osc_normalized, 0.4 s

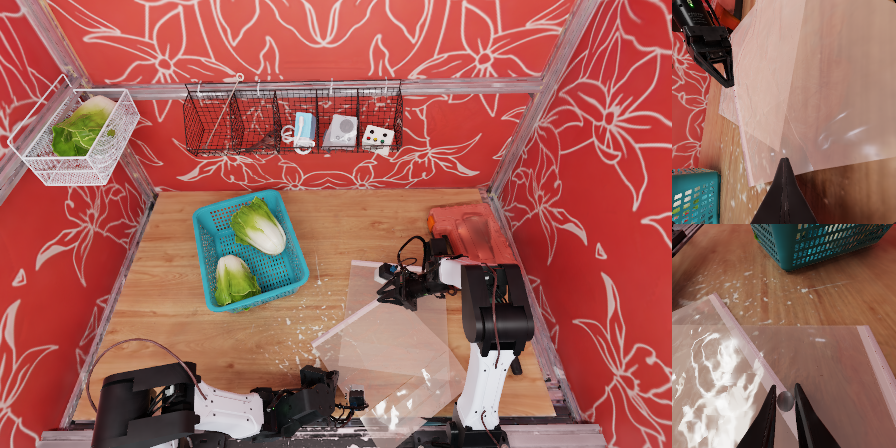R 349 -165 22, 6 80 -59, 99 -10 -4, 20. L 148 -33 18, 62 -50 -61, -73 -8 -68, 0. Camera -92 -48 913, 61 0 -79, -1 -100 -1

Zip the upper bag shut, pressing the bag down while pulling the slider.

[0.032, -0.049, -0.001, -0.001, 0.001, 0.001, 1.00, 0.002, 0.000, 0.001, 0.001, -0.003, -0.009, 1.00]
